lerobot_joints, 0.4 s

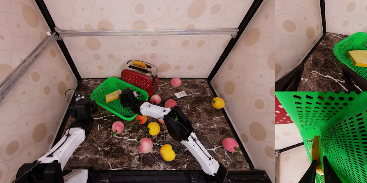R joints 53 149 117 3 10 103, 499 184 76, 71 51 -48, -46 -17 -87, 14. L joints 0 70 34 8 -28 -6, 360 389 177, 77 48 -42, 47 -87 -13, 91. Camera -54 62 800, 64 0 -77, 0 -100 0
{"right_j1.pos": 52.8, "right_j2.pos": 148.5, "right_j3.pos": 117.3, "right_j4.pos": 3.1, "right_j5.pos": 9.8, "right_j6.pos": 102.7, "right_grip.pos": 16, "left_j1.pos": 0.0, "left_j2.pos": 70.2, "left_j3.pos": 33.6, "left_j4.pos": 7.9, "left_j5.pos": -28.4, "left_j6.pos": -5.7, "left_grip.pos": 100}

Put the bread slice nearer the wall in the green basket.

{"right_j1.pos": 53.2, "right_j2.pos": 151.2, "right_j3.pos": 118.8, "right_j4.pos": 3.6, "right_j5.pos": 10.5, "right_j6.pos": 102.4, "right_grip.pos": 58, "left_j1.pos": 0.0, "left_j2.pos": 70.2, "left_j3.pos": 33.6, "left_j4.pos": 7.9, "left_j5.pos": -28.4, "left_j6.pos": -5.7, "left_grip.pos": 100}
